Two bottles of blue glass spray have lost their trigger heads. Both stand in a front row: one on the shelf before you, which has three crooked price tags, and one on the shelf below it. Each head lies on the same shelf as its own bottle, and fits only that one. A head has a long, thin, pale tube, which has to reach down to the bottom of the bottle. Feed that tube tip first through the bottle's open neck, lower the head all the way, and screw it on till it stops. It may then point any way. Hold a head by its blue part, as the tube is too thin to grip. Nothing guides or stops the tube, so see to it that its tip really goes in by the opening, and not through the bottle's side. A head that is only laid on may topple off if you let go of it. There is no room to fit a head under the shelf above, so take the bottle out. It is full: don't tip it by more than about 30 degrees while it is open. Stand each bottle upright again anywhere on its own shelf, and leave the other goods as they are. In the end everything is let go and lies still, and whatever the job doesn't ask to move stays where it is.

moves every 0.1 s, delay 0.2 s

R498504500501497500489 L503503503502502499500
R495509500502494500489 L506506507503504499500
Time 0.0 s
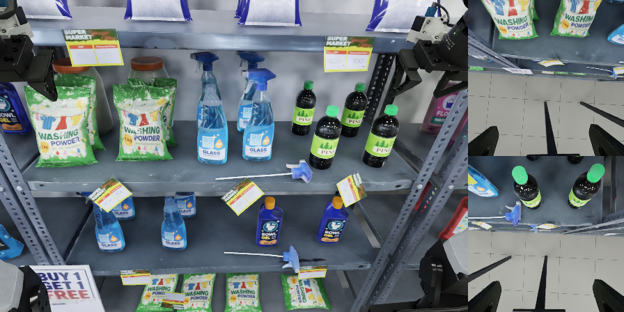C533 R586544381493589545600503509092 L411544363498589546599497511092

R489518501504488499485 L512511514507510498494
R484520500507481499490 L520513518511515496494
R478528500509473500485 L530520522515522495494
R472535502511466500489 L537525525518528494500
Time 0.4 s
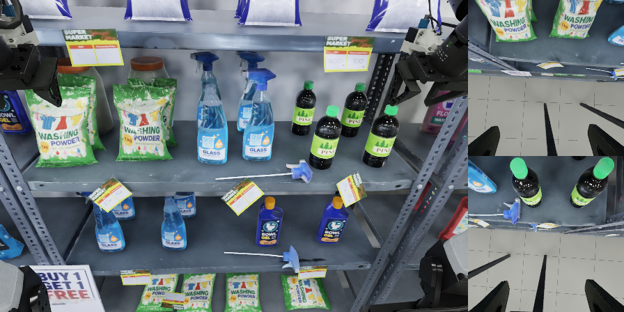C533 R585550382492589544599502513074 L411548366500588548600496507088

R468541507511460500485 L542532525520532493495
R467542510511457500489 L544535524520535492500
R467541517512455500484 L546537524520536492500
R468542521511454500489 L547535524521537492500
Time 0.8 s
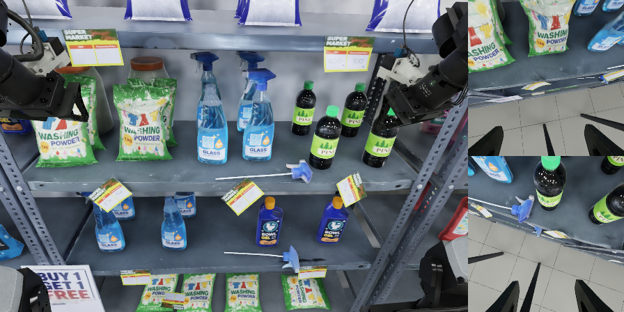C533 R580565384479585548591499541054 L419560377517577562598492483082

R469544526510454499491 L547534527520538491500
R469543528511454499500 L546536528517539490500
R467541530512453499500 L544530531516539489500
R464540530512453498500 L543523532517538488500
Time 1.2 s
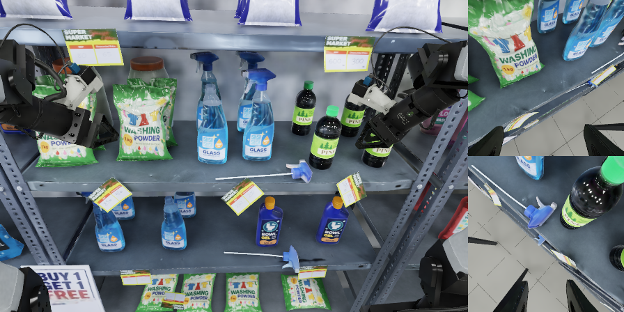C533 R573580393461582542567494574038 L429574388543560567587494450081

R463533533514454498500 L538511529516533488500
R463525537517456498500 L532497530516529489500
R466518534517461498500 L523484525516522492500
R469516529516466498500 L518482519515517494500
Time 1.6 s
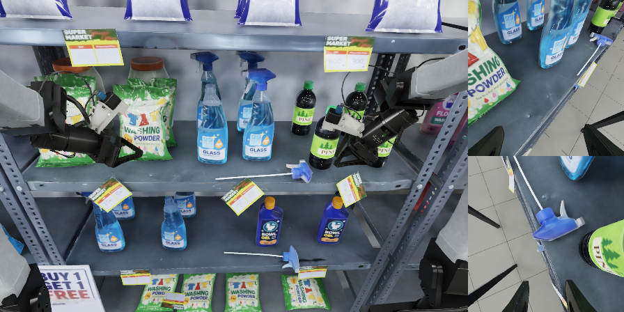C533 R565598402449582524530491595037 L440588398569548554565490425081

R476509522513474499500 L513483511511512495500
R480504517511480500500 L509485507509508497500
R486498512508487501500 L507486505507506498500
R488495508506491502500 L506487504506505498500
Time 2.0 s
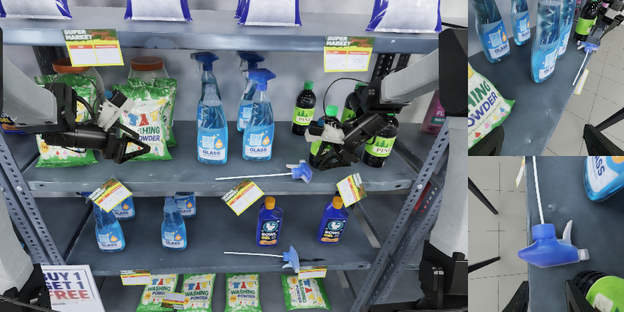C533 R558606410446582516499481598037 L443587403578540548555493416081

R490494506504494503500 L505488505506504498500
R491494506504495503500 L505488505505504498500
R490493506503496503500 L504491503504503499500
R491493506503496503500 L503495502502502499500
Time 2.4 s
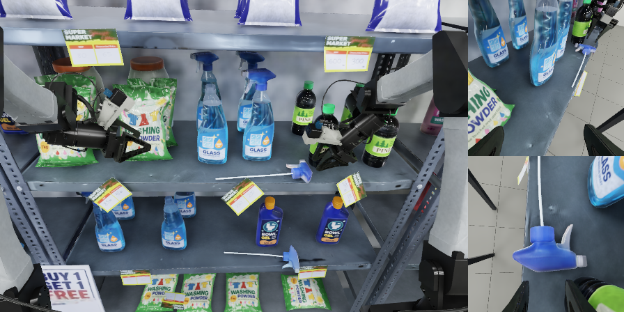C533 R557607411446583515493478597037 L444586404580537547553495415081

R492494504502497503500 L502498500
R494497502501498502500
R497499501
hold
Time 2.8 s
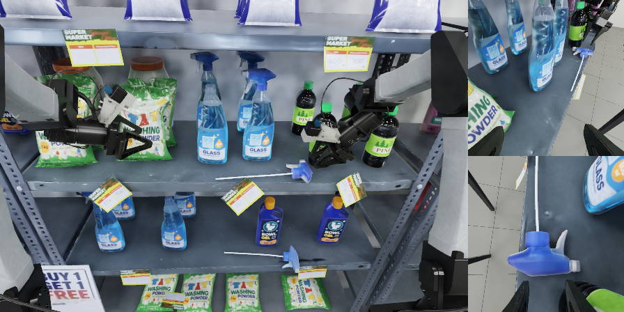C533 R555606412444581515490475596037 L445584404581535546550497414081

hold
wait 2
R500500498 L504502503
R501500496 L507504506501499499500
R501499491 L517510511501499497500
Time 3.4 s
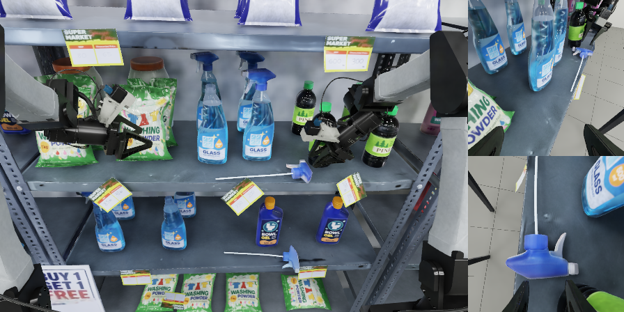C533 R554605413443581515490475596037 L445584404581535546550498414081

R502499487 L523518512498497495500
R501499482500501498500 L530529510493496492500
R499495481502501497500 L531535511489495491500
R493491486505503491500 L528536512488493491500
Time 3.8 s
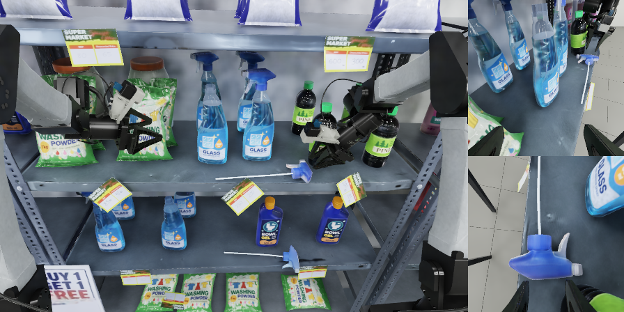C533 R554607411443581513490477597037 L452582411583527549548510413081

R489491491506505487500 L524533511488493492500
R491494493505507486500 L516529508488493494500
R496499496503510485500 L511526507489493495500
R500501499503511485500 L508521508492493496500
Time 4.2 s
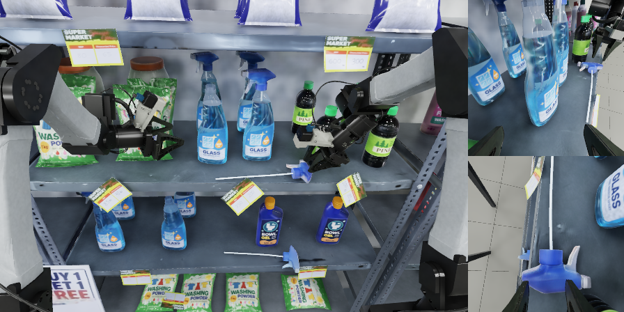C533 R549606407448584515486474595037 L463588415585520549548506413081

R501501500503511486500 L508519508493493497500
R503499500503510488500 L506517507494494498500
R505498501504509489500 L504513507495494498500
R506496502504508491500 L501510507496495499500
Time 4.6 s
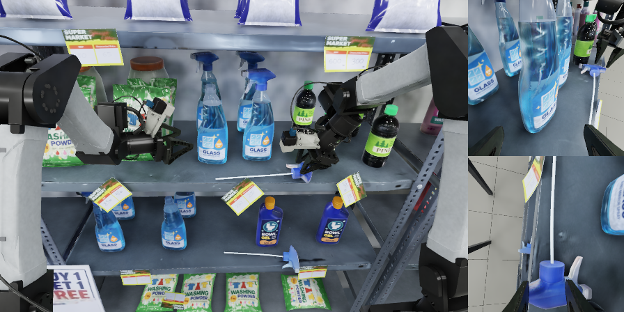C533 R545607407459589518486474596037 L468592417585518550550501414081

R505495502504508492500 L501509507497495499500
R504495503504507493500 L501507509498495499500
R502494505505507493500 L502508509498495499500
R503494506505507493500 L501507508498495499500
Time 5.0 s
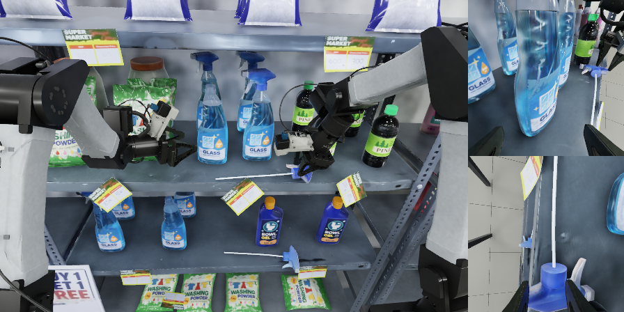C533 R543609406467592520487475596037 L470594418585517550551500414081

R504493506505506495500 L499506506498495499500
R506492507504506497500 L497505505497495500500
R507492507504505498500 L496505505497496500500
R506492507504504498500 L496505505498496500500
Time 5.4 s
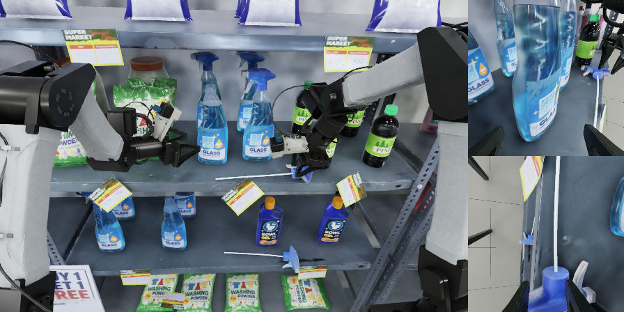C533 R542609406472594521488475596037 L472595419585516551552499414081

R506492507504504498500 L496505504497496500500
R505492506504503499500 L497505503497497500500
R503492504503503500500 L498503502
R502492503503502500500 L499502501
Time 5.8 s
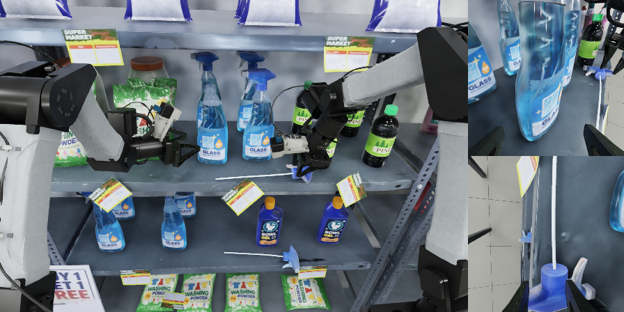C533 R543609407474594523489474596037 L472596420584517552553499415081

R502495501
R501499500
R501501498
R501503498
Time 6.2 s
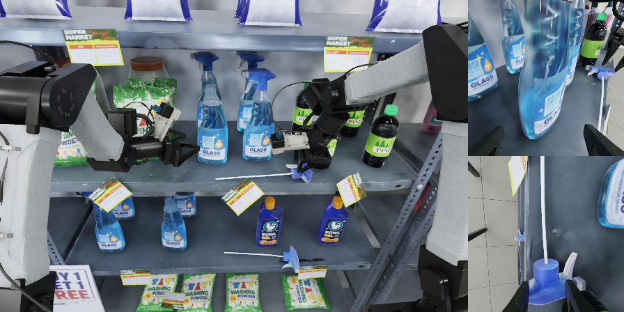C533 R544607408475593526491471595037 L471596420583517553555497416081

R501502498
R501503498
R501502498
R501502497
R501502498
R501502498
R500502498
R500501498
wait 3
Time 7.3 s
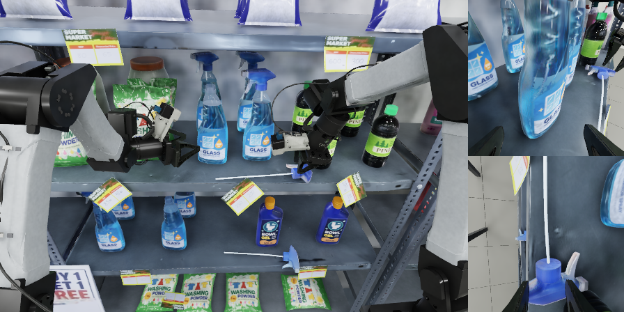C533 R544607408475593526491471595037 L471596420583518553555497416081

R499502501 L504501502501501500500
R499504502 L507502504501503500500
R498508503 L515503508500506500500
R498512502 L521504510500509500500
R498517502 L525503511501511500500
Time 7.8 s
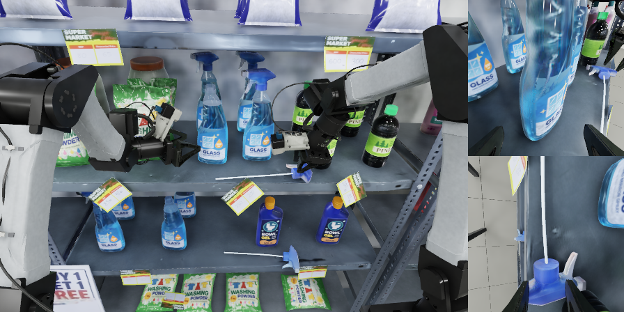C533 R544607408475593527491470595037 L472597422583518553554497416081

R498520501497499499500 L524503509502512500500
R498521499496499499500 L518501504503509500500
R498523498495499499500 L515500502503508500500
R498522498495500499500 L514501502502508500500
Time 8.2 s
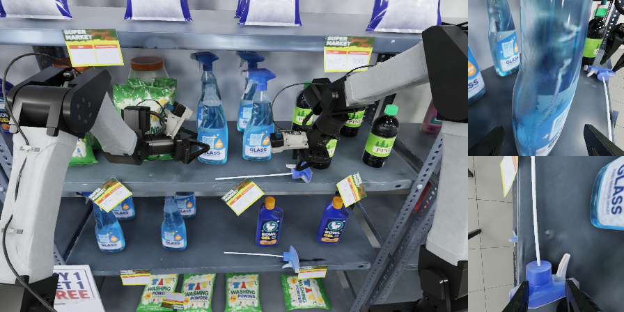C533 R543607410474592530492467594037 L479599427587518545547495412081

R498522498495499499500 L513501503502507500500
R498521498495499499500 L512501501502507500500
R498520498496499499500 L510501500502506500500
R497519499496499499500 L510500500503506500500
